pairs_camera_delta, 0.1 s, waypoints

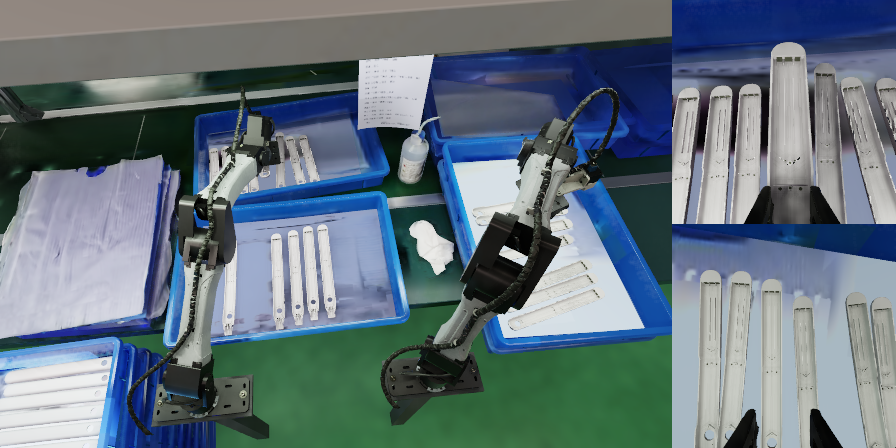R 469 -31 877, 50 39 77, 21 81 -55, 34. L -214 -209 1148, -11 -22 97, 99 -13 8, 25. Camera 939, -2 -55 -84

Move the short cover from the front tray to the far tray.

R: position x=+0 y=+0 z=+0 rotation rx=-0.2 ry=-0.1 rz=-0.3 grip=+1 | L: position x=-3 y=+7 z=+21 rotation rx=-1.0 ry=+1.2 rz=+0.6 grip=-11
